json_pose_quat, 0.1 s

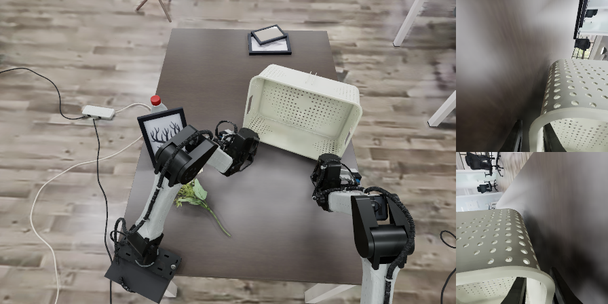R 537 -108 35, 89 8 -45, -45 -1 -89, 24. L 534 163 28, 89 -5 -46, 46 0 89, 23. Camera -108 -9 929, 50 22 -84, 39 -92 -1
{"right": {"position": [0.537, -0.108, 0.035], "rotation": [0.393, -0.620, 0.583, -0.348], "gripper": 0.024}, "left": {"position": [0.534, 0.163, 0.028], "rotation": [0.383, 0.613, 0.594, 0.352], "gripper": 0.023}}

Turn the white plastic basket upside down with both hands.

{"right": {"position": [0.537, -0.108, 0.032], "rotation": [0.391, -0.621, 0.584, -0.346], "gripper": 0.023}}
